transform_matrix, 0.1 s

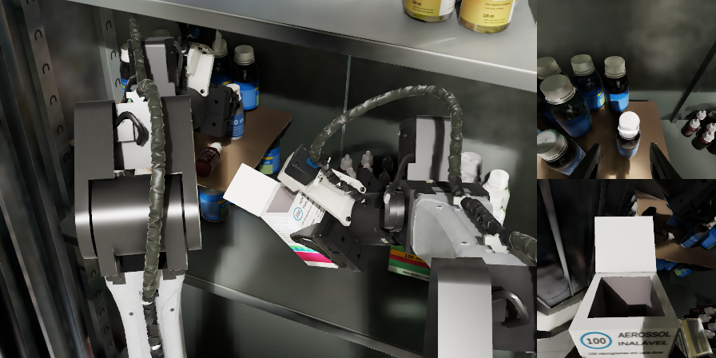R 300 104 174, 25 82 -51, 94 -7 34, 50. L 473 314 199, 94 0 -33, 0 -100 1, 45. Camera -271 -94 709, 72 32 -62, 40 -92 0
right matrix: -0.247 0.937 0.245 0.300 0.563 -0.067 0.824 0.104 0.789 0.342 -0.511 0.174; gripper: 0.050
left matrix: 0.333 0.004 0.943 0.473 0.015 -1.000 -0.002 0.314 0.943 0.015 -0.333 0.199; gripper: 0.045

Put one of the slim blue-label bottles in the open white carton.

right gripper: 0.043
left matrix: 0.339 0.010 0.941 0.476 0.009 -1.000 0.007 0.313 0.941 0.006 -0.339 0.195; gripper: 0.044
